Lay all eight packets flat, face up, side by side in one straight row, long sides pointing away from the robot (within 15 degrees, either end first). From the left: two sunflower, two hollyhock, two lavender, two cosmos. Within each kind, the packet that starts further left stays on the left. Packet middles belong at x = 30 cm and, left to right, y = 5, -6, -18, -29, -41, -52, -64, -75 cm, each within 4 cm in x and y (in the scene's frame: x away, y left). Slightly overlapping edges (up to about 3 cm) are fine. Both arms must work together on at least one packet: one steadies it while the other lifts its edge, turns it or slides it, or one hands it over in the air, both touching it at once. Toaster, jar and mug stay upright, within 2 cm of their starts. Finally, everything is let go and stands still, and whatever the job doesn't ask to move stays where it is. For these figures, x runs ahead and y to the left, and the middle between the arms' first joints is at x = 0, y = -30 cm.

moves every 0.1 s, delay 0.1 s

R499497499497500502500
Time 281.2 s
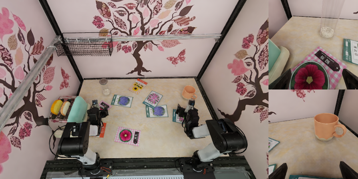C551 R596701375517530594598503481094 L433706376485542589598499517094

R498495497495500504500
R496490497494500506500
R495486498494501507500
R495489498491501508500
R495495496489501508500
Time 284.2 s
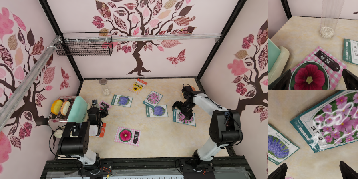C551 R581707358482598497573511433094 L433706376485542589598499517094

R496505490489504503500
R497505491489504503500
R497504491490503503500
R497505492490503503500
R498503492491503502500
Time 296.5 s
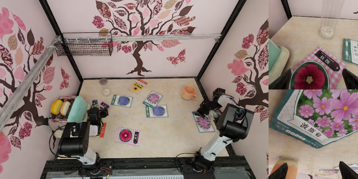C551 R621710371473593524438502422090 L433706376485542589598499517094

R472480512506476490500
R475480511506475490493
R476482510506475489495
R476485509506475489493
R475487508505474489500
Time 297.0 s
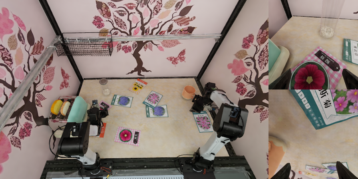C551 R609704377476594522465512407080 L433706376485542589598499517094

R476488509505474489493
R477488511506474489495
R477492511506474489493
R476495510505474489500
R476498511504474489494
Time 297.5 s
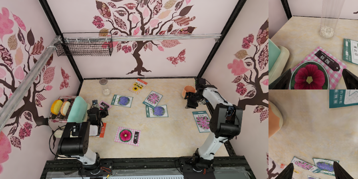C551 R597700381480596521498521402070 L433706376485542589598499517094

R477500512503474489500
R477504512502474489493
R477508511501474489495
R477509510501474489493
R477509511501473489495
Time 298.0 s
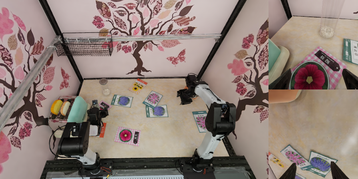C551 R585698385484597520531524408060 L433706376485542589598499517094

R477509512501473489493
R477510512501473489495
R477511512501473489493
R477512511501473489495
R477512512501473489493
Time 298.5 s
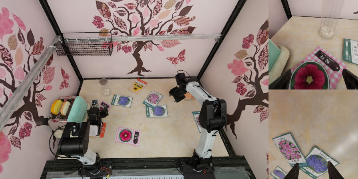C551 R573699390488598518561522424049 L433706376485542589598499517094

R477513512501473489495
R476514512500473489493
R477515512500473489495
R477516511500472489493
R477517510499472489500
